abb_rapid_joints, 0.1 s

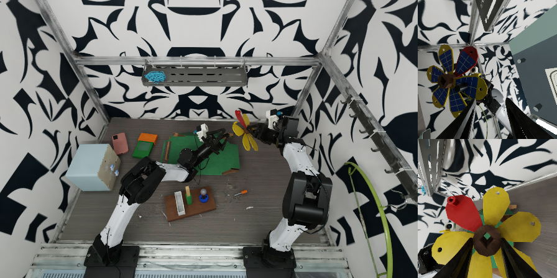R joints -10 99 75 -14 -48 23, 473 -260 237, 65 64 -41, 19 -66 -73, 45. L joints -43 136 82 84 14 -97, 423 -133 274, 46 -74 49, -27 41 87, 53. Camera -114 -63 914, 62 0 -78, 1 -100 1
T_ROB_R: MoveAbsJ [-10.3,99.0,75.2,-13.6,-48.5,23.0], vmax, fine, tool0;
T_ROB_R: g_MoveTo 44.8;
T_ROB_L: MoveAbsJ [-42.5,135.8,82.2,84.2,14.2,-96.9], vmax, fine, tool0;
T_ROB_L: g_MoveTo 53.0;

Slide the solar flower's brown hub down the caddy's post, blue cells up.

T_ROB_R: MoveAbsJ [-8.5,92.0,70.5,-4.2,-53.5,35.3], vmax, fine, tool0;
T_ROB_R: g_MoveTo 0.0;
T_ROB_L: g_MoveTo 54.4;
